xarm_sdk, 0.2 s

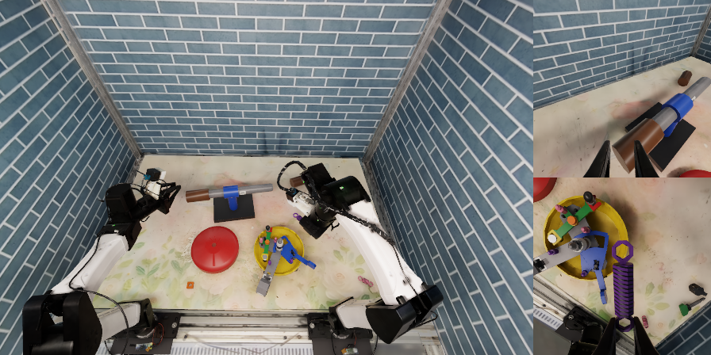R 225 -207 249, 18 6 -98, 70 -71 8, 15. L 379 245 232, 83 -49 -27, -51 -86 1, 20. Camera -108 -59 899, 63 -1 -78, 0 -100 2
right.set_servo_cartesian([224.7, -207.0, 249.1, 175.1, -9.9, 45.6])
right.set_gripper_position(138)
left.set_servo_cartesian([378.8, 245.0, 232.2, 176.9, -74.3, -27.3])
left.set_gripper_position(188)

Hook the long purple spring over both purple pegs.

right.set_servo_cartesian([208.7, -185.4, 241.9, 176.7, -9.2, 60.3])
right.set_gripper_position(0)
left.set_servo_cartesian([378.8, 245.0, 232.2, 176.7, -74.3, -27.1])
left.set_gripper_position(199)
